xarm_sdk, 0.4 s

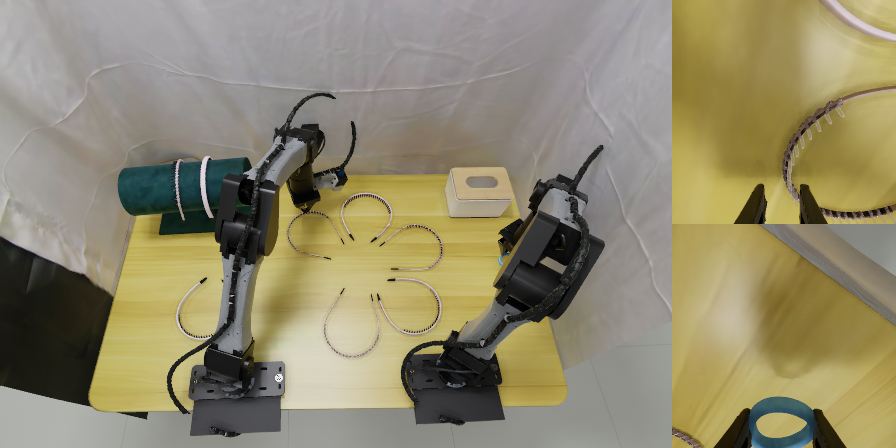R 234 -403 61, -1 1 -100, -86 -50 1, 39. L 423 84 37, -1 0 -100, -96 -29 1, 24. Camera -161 26 925, 51 -2 -86, -5 -100 0
right.set_servo_cartesian([234.3, -403.4, 60.7, 179.5, 0.7, -59.9])
right.set_gripper_position(359)
left.set_servo_cartesian([423.4, 84.3, 37.2, 179.6, 0.2, -73.0])
left.set_gripper_position(214)

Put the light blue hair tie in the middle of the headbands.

right.set_servo_cartesian([235.2, -388.5, 61.5, 179.5, 0.7, -57.1])
right.set_gripper_position(305)
left.set_servo_cartesian([369.5, 97.6, 71.9, 179.7, 0.8, -62.8])
left.set_gripper_position(226)
